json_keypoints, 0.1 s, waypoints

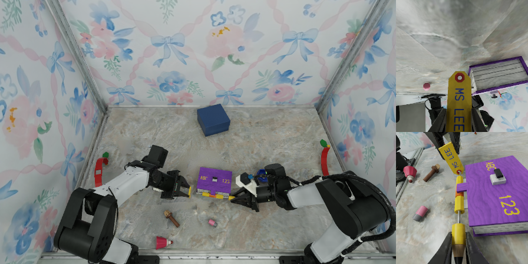R 224 -63 38, 2 91 -41, 96 -14 -25, 16. L 238 114 73, 2 -69 -72, 97 -18 19, 29. Camera -119 70 881, 62 0 -78, 0 -100 0
{"right": {"points": [221.5, -172.8, 87.2, 207.2, -60.8, 42.9, 241.3, -65.7, 33.9]}, "left": {"points": [236.0, 197.0, 159.8, 261.7, 109.8, 77.7, 214.2, 118.6, 68.2]}}

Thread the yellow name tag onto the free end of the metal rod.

{"right": {"points": [221.3, -172.5, 88.5, 210.9, -61.2, 42.6, 238.0, -65.3, 35.4]}, "left": {"points": [237.8, 195.7, 165.8, 262.6, 107.4, 85.3, 220.3, 114.8, 76.1]}}
